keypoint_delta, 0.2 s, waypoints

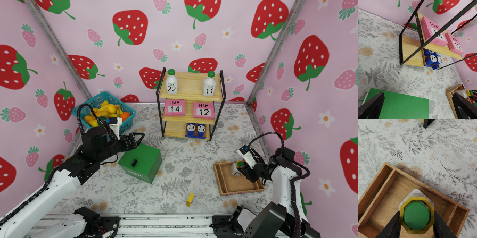R 299 693 275, -33 81 49, 81 -1 58, 40. L -197 565 363, 53 44 72, 79 -57 -23, 91. Camera 791, 0 77 63, 100 0 0

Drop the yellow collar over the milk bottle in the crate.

R500499500529497525464499479 L500500500500500500500500500
